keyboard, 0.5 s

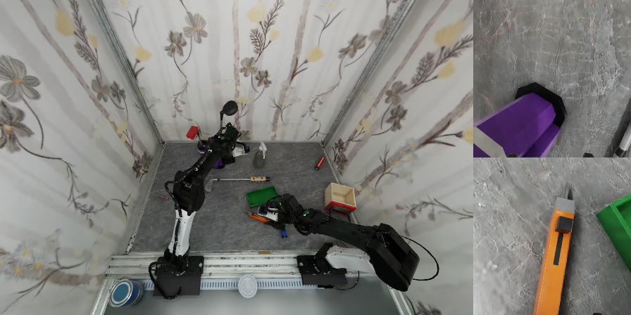R 160 843 304, -55 80 24, 21 -15 97, 45. L -34 741 601, 7 91 42, 21 40 -89, 37. Camera 897, 1 78 63, 100 -1 0

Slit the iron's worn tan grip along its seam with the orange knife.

R> d4 f1 s4 k3 e5 j6 x1 L> a9 f14 s18 k9 e6 l4 x1
